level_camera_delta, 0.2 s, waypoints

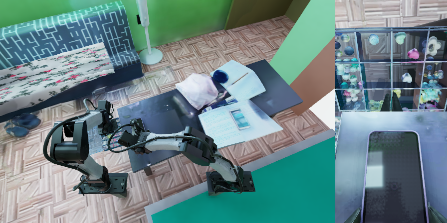R -157 900 383, -16 76 62, 94 -7 32, 73. L -329 925 424, -7 99 16, 95 2 31, 2. Camera 926, 0 86 51, 100 0 0

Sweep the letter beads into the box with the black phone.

R511478508501499504459 L500500500500500500498
